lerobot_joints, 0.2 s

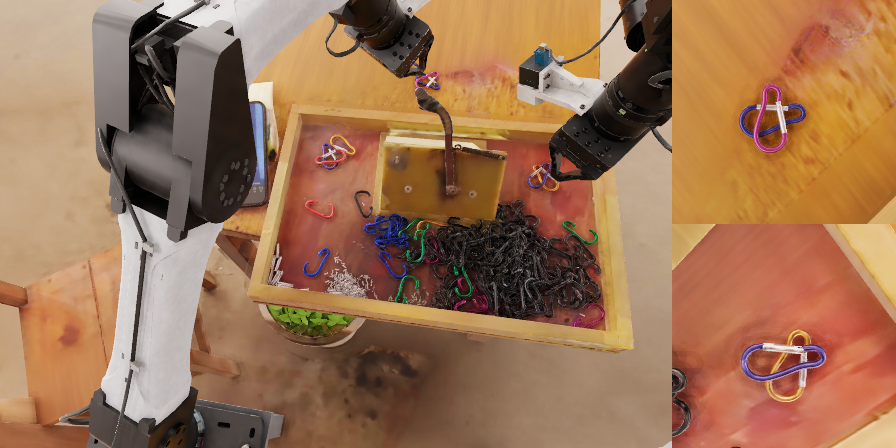R joints 2 115 90 -62 -4 -48, 389 -203 71, 4 7 -100, 77 -64 -2, 52. L joints -18 137 122 -50 14 20, 528 17 79, 32 -35 -88, -67 -74 5, 46. Camera 62 7 558, 38 14 -91, 16 -98 -8
{"right_j1.pos": 2.4, "right_j2.pos": 114.6, "right_j3.pos": 89.6, "right_j4.pos": -62.4, "right_j5.pos": -3.9, "right_j6.pos": -48.0, "right_grip.pos": 55, "left_j1.pos": -17.8, "left_j2.pos": 137.3, "left_j3.pos": 122.1, "left_j4.pos": -49.8, "left_j5.pos": 13.6, "left_j6.pos": 20.2, "left_grip.pos": 48}

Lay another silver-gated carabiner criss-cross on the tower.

{"right_j1.pos": 2.7, "right_j2.pos": 114.2, "right_j3.pos": 88.4, "right_j4.pos": -61.1, "right_j5.pos": -3.6, "right_j6.pos": -48.8, "right_grip.pos": 55, "left_j1.pos": -17.9, "left_j2.pos": 141.9, "left_j3.pos": 126.9, "left_j4.pos": -45.0, "left_j5.pos": 18.8, "left_j6.pos": 28.9, "left_grip.pos": 47}
